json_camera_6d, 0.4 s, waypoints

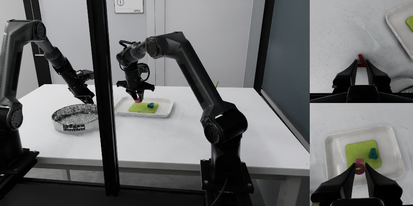R -70 -22 1103, 15 69 71, 94 13 -33, 22. L -305 -5 1185, 33 66 67, 78 22 -59, 24. Camera 442, -1 -93 -36
{"right": {"position": [-0.070, -0.022, 1.103], "rotation": [0.321, -0.709, 0.628, 0.935, 0.133, -0.328], "gripper": 0.022}, "left": {"position": [-0.305, -0.005, 1.185], "rotation": [0.540, -0.715, 0.444, 0.777, 0.219, -0.591], "gripper": 0.024}}

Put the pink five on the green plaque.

{"right": {"position": [-0.082, -0.027, 1.127], "rotation": [0.250, -0.714, 0.654, 0.960, 0.093, -0.265], "gripper": 0.000}, "left": {"position": [-0.305, -0.005, 1.185], "rotation": [0.539, -0.715, 0.444, 0.777, 0.218, -0.591], "gripper": 0.000}}
